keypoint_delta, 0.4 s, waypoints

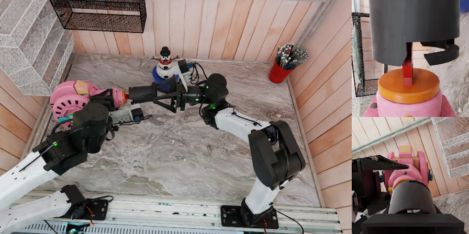R -50 560 412, -99 -10 -4, -8 37 93, 73. L -187 560 384, 8 33 94, 10 94 -33, 60. Camera 853, 2 86 50, 100 -2 0

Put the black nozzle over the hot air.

R500492497503504503500491481 L500499500500487505502512496
